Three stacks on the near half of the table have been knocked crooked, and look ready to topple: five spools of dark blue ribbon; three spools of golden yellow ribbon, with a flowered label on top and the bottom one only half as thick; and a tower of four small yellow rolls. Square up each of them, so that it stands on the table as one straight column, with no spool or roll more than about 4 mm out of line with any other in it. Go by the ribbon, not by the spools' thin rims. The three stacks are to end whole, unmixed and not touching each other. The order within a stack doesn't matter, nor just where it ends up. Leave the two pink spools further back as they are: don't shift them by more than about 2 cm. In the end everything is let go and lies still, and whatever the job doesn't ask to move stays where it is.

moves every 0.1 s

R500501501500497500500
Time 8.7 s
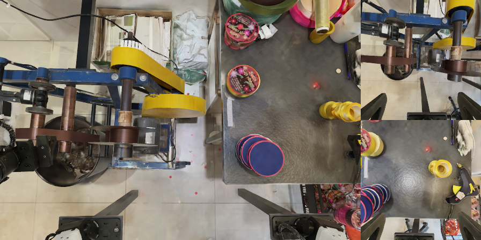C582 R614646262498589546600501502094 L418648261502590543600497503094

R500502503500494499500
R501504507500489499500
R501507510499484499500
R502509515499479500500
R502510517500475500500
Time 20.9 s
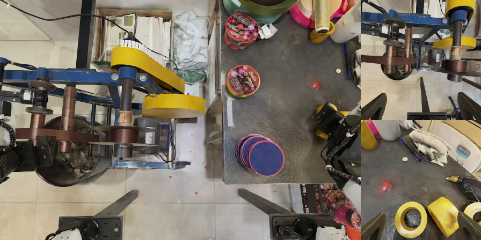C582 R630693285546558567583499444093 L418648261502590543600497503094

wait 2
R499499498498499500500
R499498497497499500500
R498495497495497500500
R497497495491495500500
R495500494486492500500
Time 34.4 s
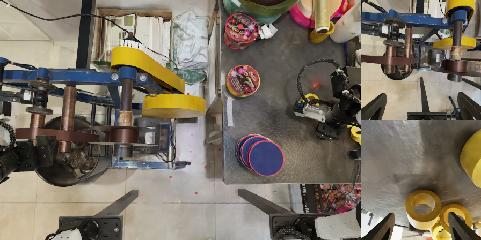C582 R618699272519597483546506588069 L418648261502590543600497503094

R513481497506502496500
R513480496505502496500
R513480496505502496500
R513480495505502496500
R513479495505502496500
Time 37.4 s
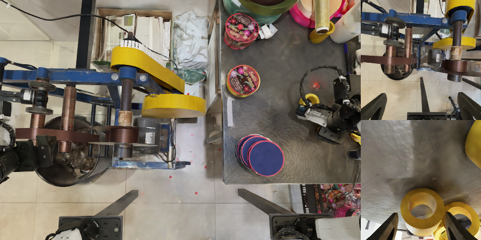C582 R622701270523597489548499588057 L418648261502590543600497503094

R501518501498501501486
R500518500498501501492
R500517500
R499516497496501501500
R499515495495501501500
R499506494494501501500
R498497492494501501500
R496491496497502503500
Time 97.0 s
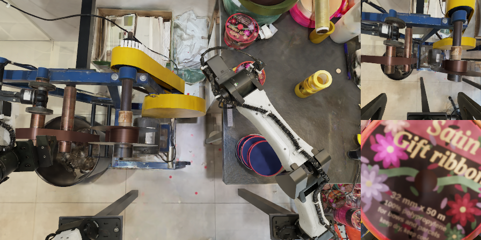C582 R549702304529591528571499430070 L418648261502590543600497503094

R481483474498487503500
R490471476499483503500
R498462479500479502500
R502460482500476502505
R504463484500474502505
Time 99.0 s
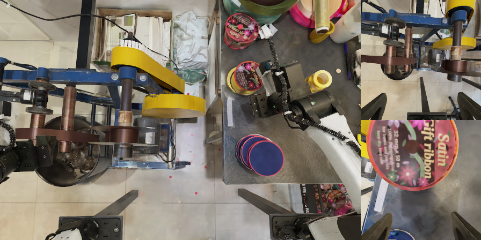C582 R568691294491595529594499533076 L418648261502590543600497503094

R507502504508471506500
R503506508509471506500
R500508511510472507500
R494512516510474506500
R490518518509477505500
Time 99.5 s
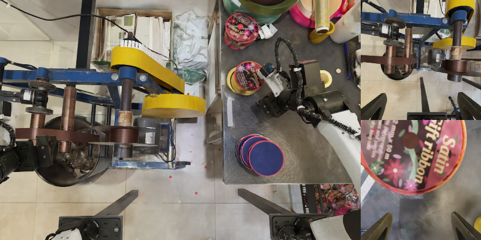C582 R572696298477593530579500561076 L418648261502590543600497503094

R489519514506483504500
R488521511503487503500
R489518508502491503500
R490515508501493502500
R490512507501495502500
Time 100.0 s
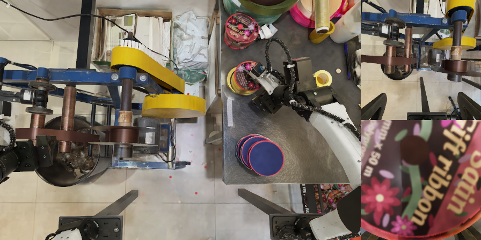C582 R571704302474592528571499570076 L418648261502590543600497503094

R491506506501496503500
R490502507502497503500
R490500508502497503500
R489502508501498502500
R489503507
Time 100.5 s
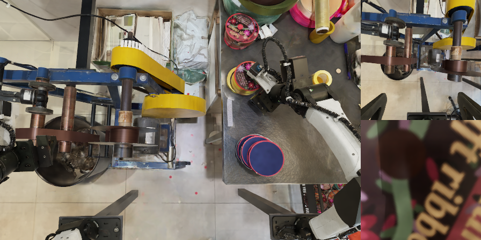C582 R570707304474593527571499570076 L418648261502590543600497503094

R489503505
R489502503500498502500
R489499503
R489498502
R490498500
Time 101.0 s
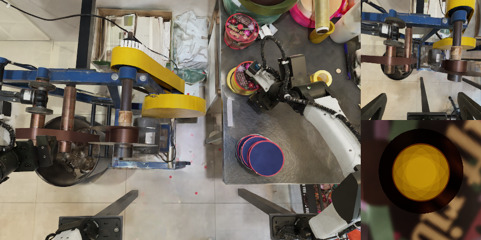C582 R570708305474593526571500571076 L418648261502590543600497503094

R490498499
R490498499
R491498500
R493498500
R496499501
hold
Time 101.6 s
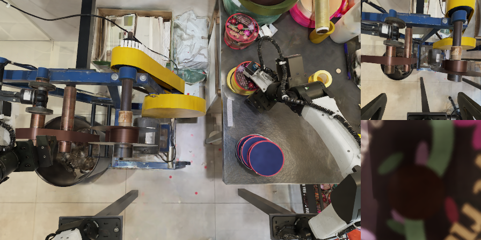C582 R568708305473593526570500572076 L418648261502590543600497503094

hold
hold
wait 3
R499500501
R497500502
R494500504500501499500
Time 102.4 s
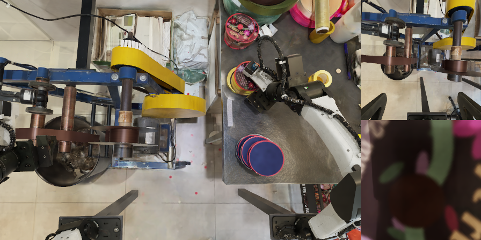C582 R567708305472592526569501572076 L418648261502590543600497503094

R492499505
R492499505
R494500504
R496500503
R498500501498501498500
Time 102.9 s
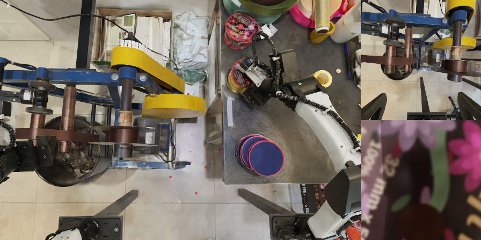C582 R563707309471591528569500572077 L418648261502590543600497503094

R499501500497501498500
R499501501497501498500
R499501500498501498500
R499502499498501498500
R501502496498501497500
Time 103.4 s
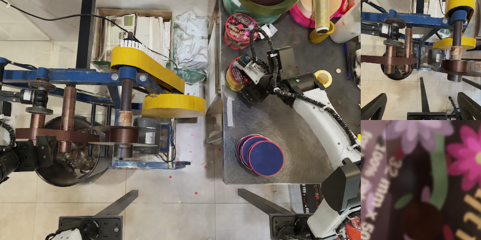C582 R561707311470591528569500572077 L418648261502590543600497503094

R502502496498501497500
R503502495498501497500
R503502495498501497500
R503502495498501497500
R503502496498501497500
R503502496498500498500
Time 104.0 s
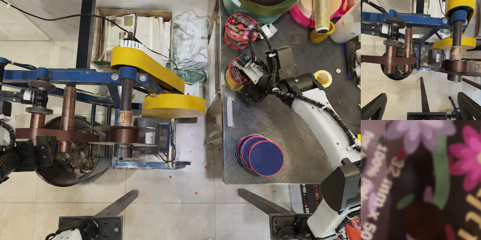C582 R561706311472592528570500572077 L418648261502590543600497503094

R503502496
R503502497
R502502498
R502502499
R502501500
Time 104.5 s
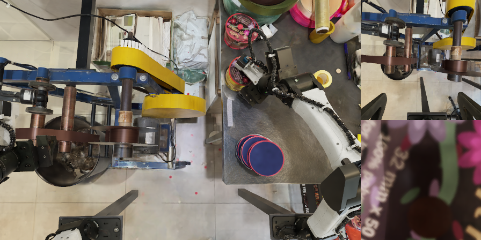C582 R561707310472592526570501572077 L418648261502590543600497503094

R502501500
R502501500
R502501500
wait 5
R504499498 L505500502502501500500
R506496495 L509500504503503499500
R512493490 L521502507506506498500
R518488486500499501500 L533503508508510497500
R518477485502498502500 L543502508510513495500
R517468483503498504500 L546500508512514494500
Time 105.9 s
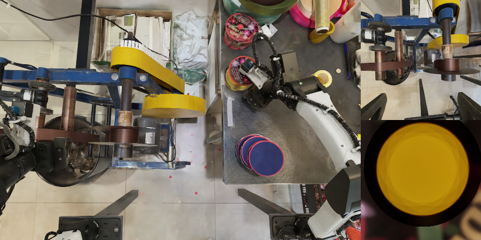C582 R566708306474594524570501572077 L428651262509588546599495491094

R509465485504498505500 L540499508511512494500
R507458482505498507500 L541500507511512493500
R508454479506499508500 L542500507511513493500
R510456477505500508500 L540500505510513493500
R511454476506500509500 L539498505509513493500
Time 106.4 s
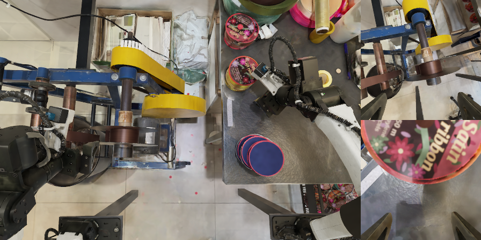C582 R571699300472592528570500571077 L443654262521584549596492473094

R510454474506499510500 L539497505509513493500
R511454470506498511500 L541499504509514493500
R506463477505498509500 L530498504508510494500
R504463476506498510500 L529496503508509494500
R504464473506497510500 L533495503508511493500
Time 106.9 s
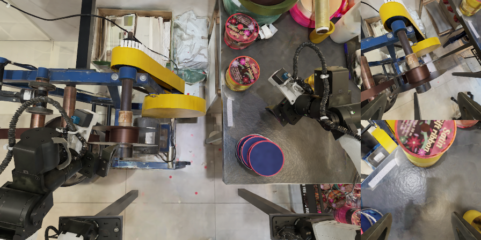C582 R576685292465587534571501570077 L456656262533580550590489457094

R508461467507498511500 L540497501508514493500
R505464475507498510500 L531496502507510494500
R503464473507497510500 L531496502507510494493
R502467469507497510500 L534496502508511493493
R504467461507497511500 L540499500508514493500
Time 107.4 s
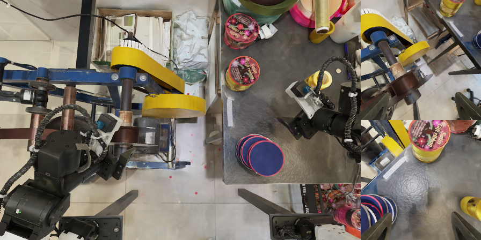C582 R581675282460582541572501569077 L468658261544576548581488443088

R501471469507497510500 L531497501507511494500
R499471468508496510500 L532496502507511493500
R499475464507496510500 L536497502508512493500
R501476456508497511500 L544501500507515493500
R498477466507497509500 L534501502506511494500
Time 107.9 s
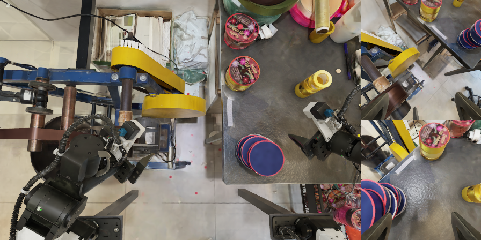C582 R584667270454575548573501569077 L480659259555571544571488431088

R495479465508496510500 L535501503506512494493
R493485462508495510500 L538502502507513494493
R495488453508496511500 L546503499508516493500
R492488450510496511500 L550506498509517493500
R488491451512495512500 L551505498510517492500
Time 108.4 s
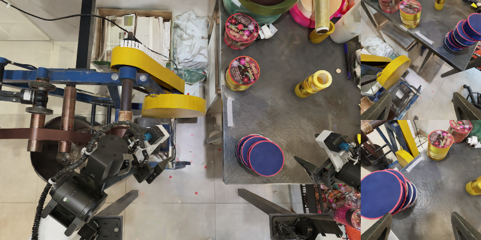C582 R585664255449566555573500569077 L494662258565566538559488420082

R486498453510494512500 L551504498510517492500
R485505460510494512500 L551504498511517491493
R484508467511494512500 L551504498511517490493
R483512470512494512500 L551506496511517490500
R485510481514495512500 L551508496511517490500
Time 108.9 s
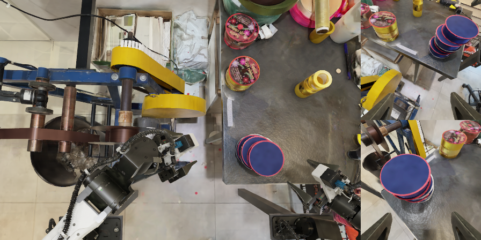C582 R582672240441556559571501570077 L512668256575559529542491410075

R486508492515496511500 L550509495511517490500
R487507499515496511500 L549510495511517489500
R489499503513497509500 L536504497509513491500
R489494506512497508500 L534506496509513491500
R488491509511497507500 L534509495508513491500
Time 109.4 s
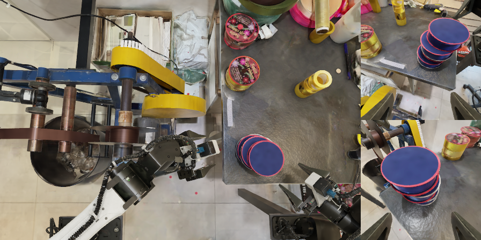C582 R580679238438547563571500570077 L524673255582553521528494404075

R488494508510496507500 L536515493508514491500
R491493507509498506500 L528514493506512493500
R493489508509499505500 L523510495506510494500
R492488507509498504500 L520505496506509494500
R493489507508499503500 L519507495505508494500
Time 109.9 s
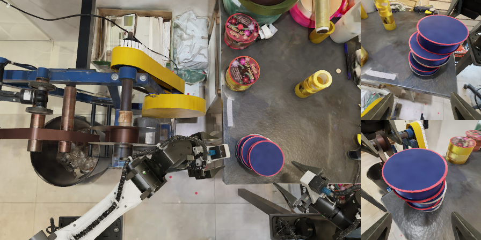C582 R577681239434542562569502572077 L533680253586549514518497402075

R494490507507500502500 L517508495504508495500
R495490506506500502500 L515506495504507495500
R497490506506500502500 L512505495504506496500
R497491505506500502500 L511505495503506497500
R496492504505499502500 L509507495502505498500
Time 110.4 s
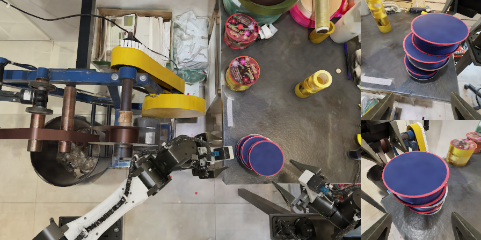C582 R575681240433541562569502573077 L537683253588547511513498401075

R495493503505499502500 L509509495501505498500
R495493503505498502500 L509508495502505498500
R496493503505499502500 L508505496502504498500
R497493504505499502500 L507503496502504498500
R498493504505499502500 L506501496502504497500
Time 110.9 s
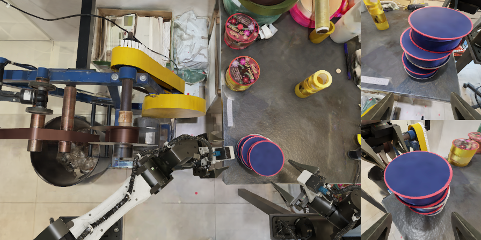C582 R574681240432541561568502573077 L538686253588547509512497401075

R498492503505499502500 L506501496502504497500
R498492503505499501500 L506501496502504497500
R498492503505499501500 L505502497502503498500
R498494502504499501500 L504502497502503499500
R498496500 L503501497
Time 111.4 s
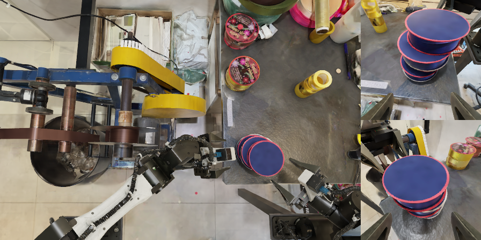C582 R574680241432539563568500573077 L539686252588546508510499401075

R498497499 L501501498
R498498498
R498498498
R499499499
hold
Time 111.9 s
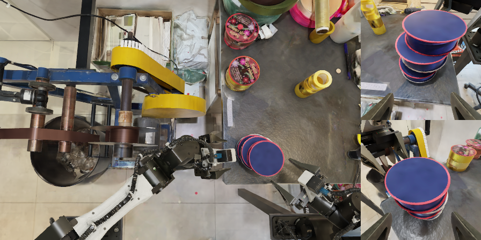C582 R574679241432537563567499574077 L539686252589545507508500400075

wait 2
R499499502500501500500 L502499500500500499500
R499498505 L504497500501501498500
R497498508 L507494499503502497500
R496499512500503500500 L511491498504503495500
R494500514500504499500 L514490498504503495500
R494500515500504499500 L515491499504503495500
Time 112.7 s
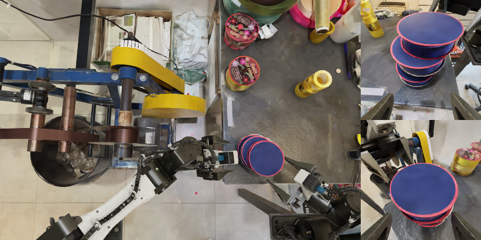C582 R571678242429536560565500576077 L541686251590543506506501400075

R497501516500505499500 L515493501502501497500
R499501516500506499500 L514492504501500498500
R499501514501506499500 L514489506
R498501512501505498500 L513488507500497499500
R498502512500504498500 L512491507499496500500
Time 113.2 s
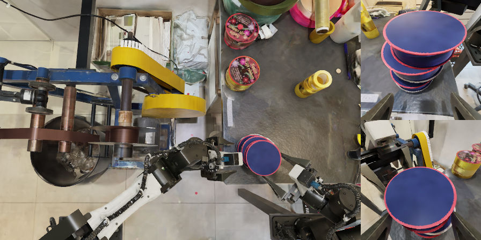C582 R567678245429536560565500576077 L545688250590543504504501400075

R500502511500504498500 L510492507499496501500
R500502509499504499500 L507494508498496501500
R500501507500503499500 L505495508498496501500
R501501507500503499500 L504495508498496501500
R503501507500504498500 L504494507498496501500
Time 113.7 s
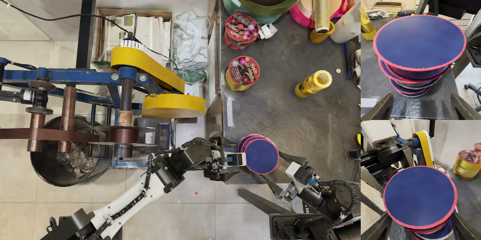C582 R566678246429537560564501576077 L547688250590543504503501400075

R503501506500504498500 L503493507499496501500
R503501506500504498500 L503493507499496501500
R503501505500503498500 L503493507499496501500
R503500505500503499500 L503493507499496501500
R503499504 L502494506499496500500
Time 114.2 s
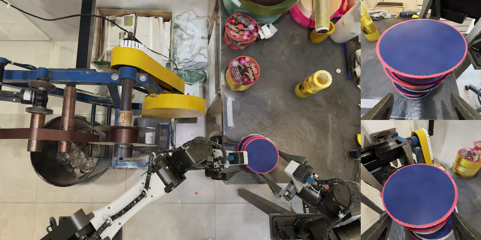C582 R566679246430538560565501576077 L548687251590543505505501400075

R502498503 L501498504499497501500
R501497502
R501497501
R500497501
R500497500
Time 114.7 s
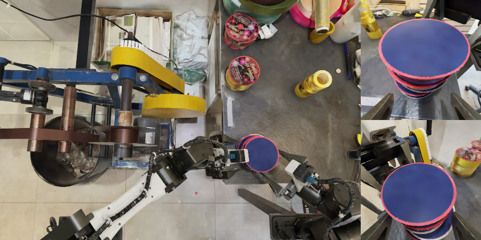C582 R567679247431538561567501575077 L548687252589545507508500400075

R500497500
R500497500
R500497500
R500497500
R500497500
R500498500
R500498501
R501498497501499500500
R503500493500497499500
R504500488500495499500
R504501482500492498500
R505503480500491499500
R506507481499491499500
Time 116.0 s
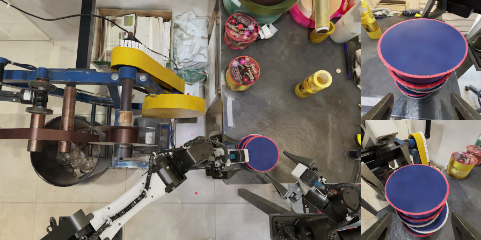C582 R570677246431535563567497574077 L548687252589545507508500400075

R510515483499491500500 L501499500
R511521483500490500500 L503499500
R511528484502489501500 L506499501
R508537483503488502500 L509500501
R500535482500487503500 L507503501
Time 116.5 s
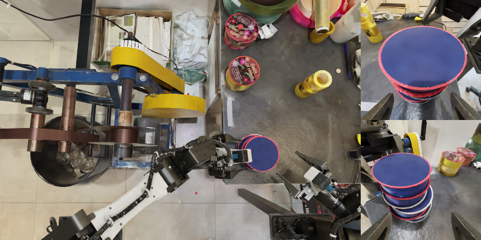C582 R579681246432532566567490573077 L550685252590543507507501400075

R495531486499488504500 L506504500
R493527491499489504500 L506505501
R494527493498491505500 L506505501
R493523496497494504500 L506506502
R490517497497494504500 L505507501498499502500
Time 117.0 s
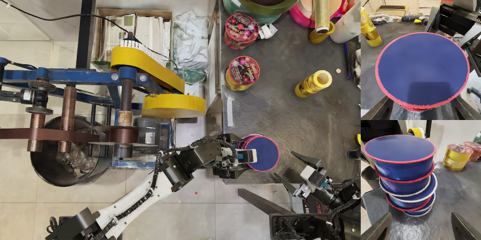C582 R580688246428531562563491577077 L553684252590542506506502400075

R489515497497495504500 L505507501498499502500
R490515496495496504500 L503507500497499502500
R490516495493497505500 L503507500498499502500
R489516495492498504500 L504507500498499502500
R489518494491498504500 L504507500498499502500
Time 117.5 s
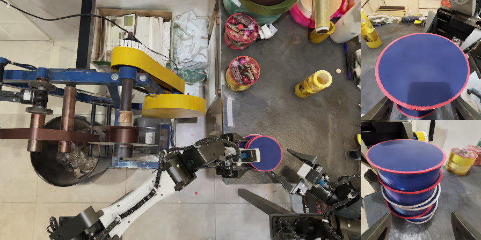C582 R577688248425529560560492579077 L555684252590542506506502400075

R491518493491498503500 L504507500498499502500
R494519492492499503500 L503507500498499502500
R495519492492499502500 L502507500498498502500
R495518491493499502500 L500507500498498502500
R496517491493498502500 L499507500498498502500
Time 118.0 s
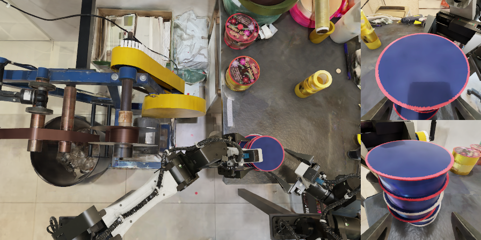C582 R575689248425529559560494580077 L556684252590542506506502400075

R496517491493498502500 L499507500498499502500
R496517491493498501500 L499507500
R496516491493498501500 L499507500
R497514492494498501500 L499506500
R498510494495499501500 L499505500
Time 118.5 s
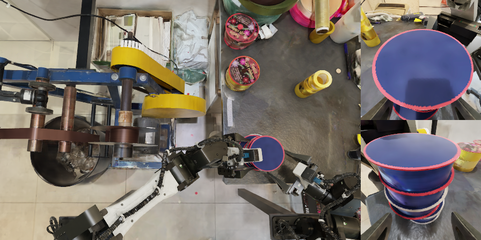C582 R575692247424530558560497580077 L556686252590544506507501400075

R498507495496499501500
R498504496
R498502497
R499501497
R499501498
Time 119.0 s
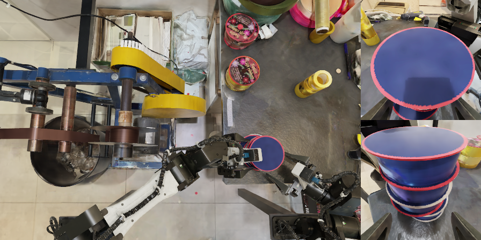C582 R575693246424532557559500580077 L556686252590544506507500400075

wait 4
L497498501
L493497501
L486497504501498500500
L480496505501496500500
L476492506502493499500
L475481508504491497500
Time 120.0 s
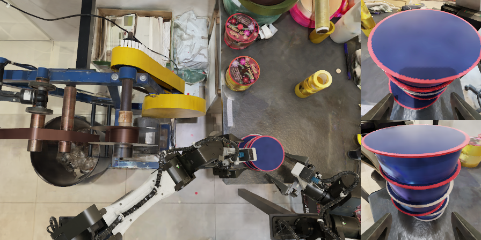C582 R575694246424532556559500580077 L552690252588548508510499400075

L478473503506488493500
L481472499508485491500
R499498502501500500500 L484480494508483486500
R499498505501501500500 L488485491509482482500
R496497508 L493494491509486478500
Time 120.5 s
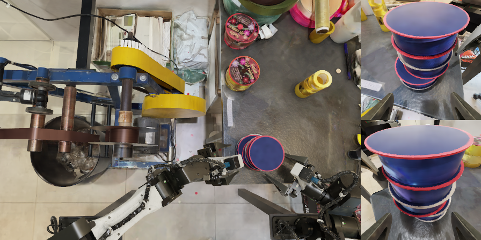C582 R574694245423532555559501581077 L545691249587544523524503403075

R495495511503502499500 L497496495509489475500
R496496514503503499500 L503496504507493477500
R498497516504505499500 L505502507505496482500
R500497516504506498500 L504501507504498486500
R499497514504505498500 L504497506503499489500
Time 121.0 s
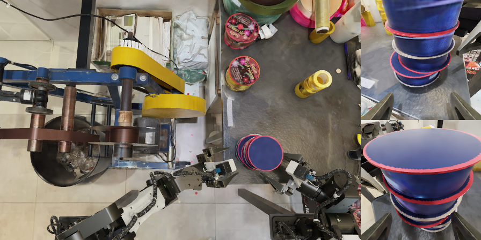C582 R570693246421531553556503583077 L546698248591528531531502405075

R500496514504505498500 L503498505502499492500
R500496513504505498500 L503499505501499495500
R501497513504505498500 L504498505501499496500
R502496512504505498500 L504494505501499496500
R501497512504504499500 L507491506501498496500
